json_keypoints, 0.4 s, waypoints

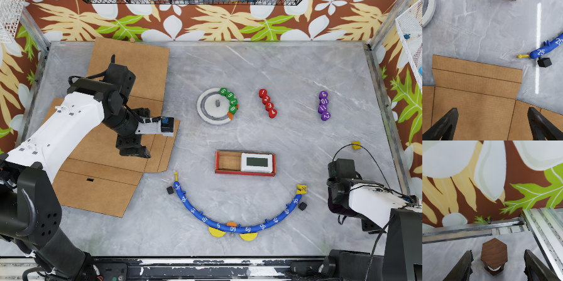R 138 -477 71, -12 -93 -35, -99 13 1, 60. L 329 160 110, -1 -34 -94, -100 3 0, 75. Camera -4 -2 854, 41 -1 -91, -1 -100 0
{"right": {"points": [152.9, -365.5, 113.0, 178.1, -482.0, 70.5, 98.5, -471.8, 71.0]}, "left": {"points": [330.7, 200.9, 222.4, 282.0, 161.7, 109.6, 376.6, 158.6, 109.5]}}

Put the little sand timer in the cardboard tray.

{"right": {"points": [155.6, -375.0, 96.4, 181.0, -491.9, 55.3, 101.7, -481.7, 54.9]}, "left": {"points": [330.6, 201.0, 222.5, 281.8, 161.7, 109.6, 376.9, 158.5, 109.7]}}
